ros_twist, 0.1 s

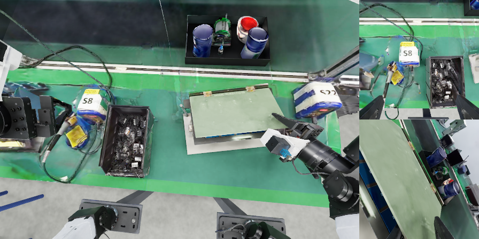R 309 -231 180, 70 52 -49, 69 -33 64, 40. L 273 278 313, 47 0 -88, 0 -100 0, 95. Camera 186 -17 626, 25 6 -97, 8 -100 -4

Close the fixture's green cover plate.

right_twist: {linear: {x: -0.021, y: -0.009, z: -0.050}, angular: {x: -0.42, y: -0.21, z: -0.10}}
right_gripper: {position: 0.036}
left_twist: {linear: {x: 0.000, y: 0.000, z: 0.000}, angular: {x: 0.00, y: 0.00, z: 0.00}}
left_gripper: {position: 0.095}
